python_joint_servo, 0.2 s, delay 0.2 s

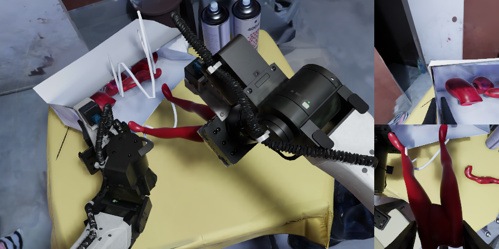R joints 33 84 101 -79 -4 2, 268 -47 297, 36 30 -88, 54 -84 -7, 56. L joints -25 81 37 33 -57 0, 387 205 221, 84 54 -10, 52 -84 -16, 6. Camera 9 -10 861, 45 3 -89, -19 -97 -12
right.servo_j([0.572, 1.469, 1.762, -1.373, -0.062, 0.034])
right.gripper.move(0.056)
left.servo_j([-0.437, 1.420, 0.649, 0.581, -0.996, -0.006])
left.gripper.move(0.006)

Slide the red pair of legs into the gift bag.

right.servo_j([0.575, 1.473, 1.762, -1.351, 0.022, 0.102])
right.gripper.move(0.049)
left.servo_j([-0.450, 1.420, 0.649, 0.581, -0.995, -0.006])
left.gripper.move(0.000)
